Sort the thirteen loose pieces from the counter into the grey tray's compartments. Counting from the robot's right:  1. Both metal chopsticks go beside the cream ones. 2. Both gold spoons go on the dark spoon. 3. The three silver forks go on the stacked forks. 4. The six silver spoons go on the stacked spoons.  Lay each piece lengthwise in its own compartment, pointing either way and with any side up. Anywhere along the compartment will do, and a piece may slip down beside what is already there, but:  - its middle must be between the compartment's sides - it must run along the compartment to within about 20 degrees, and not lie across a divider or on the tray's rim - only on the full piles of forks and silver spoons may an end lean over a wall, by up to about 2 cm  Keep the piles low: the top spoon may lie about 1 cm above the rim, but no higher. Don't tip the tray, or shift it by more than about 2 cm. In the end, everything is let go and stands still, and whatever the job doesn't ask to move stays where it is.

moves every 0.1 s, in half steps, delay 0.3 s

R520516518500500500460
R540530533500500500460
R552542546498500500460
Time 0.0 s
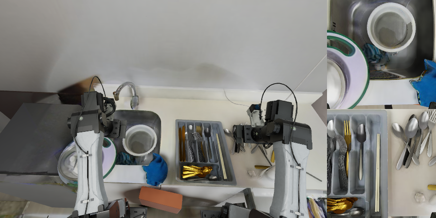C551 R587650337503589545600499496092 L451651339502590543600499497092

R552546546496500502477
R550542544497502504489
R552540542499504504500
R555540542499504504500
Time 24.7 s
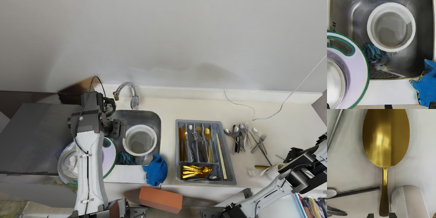C551 R664707326476597503492501400016 L451651339502590543600499497092

R498530486497504510500
R498530486497504510500
R498530486497504510500
R498530486497504510500
R499526488497504508500
R497518494497502506500
R496508499
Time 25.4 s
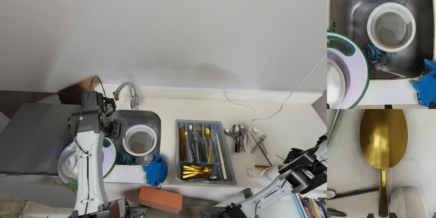C551 R664709325474597503490501400016 L451651339502590543600499497092

hold
hold
hold
R495508511500496502508
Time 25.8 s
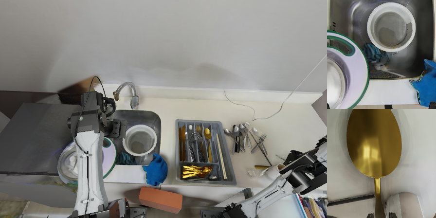C551 R664711324472596502490499401016 L451651339502590543600499497092

R493514521500492502508
R496526517500494502505
R498530514
R501528508500498500500
R496526502
R496518502
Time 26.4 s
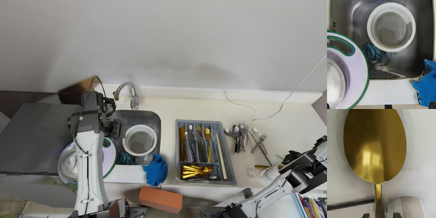C551 R664715325471596502490499400024 L451651339502590543600499497092

R496518500
R500518500
R500520500
R500518500
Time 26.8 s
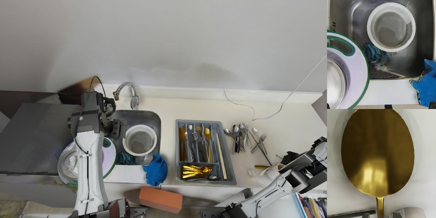C551 R664718325470596501490499400024 L451651339502590543600499497092

R500518498
R500516498
R500512498
R500508498
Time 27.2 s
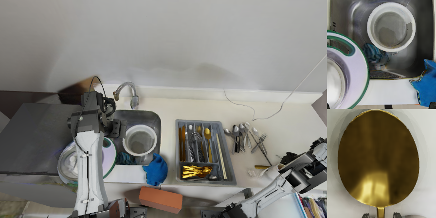C551 R664720325470596501490499400024 L451651339502590543600499497092

R500506498
R500506500
R500506500
R500506500
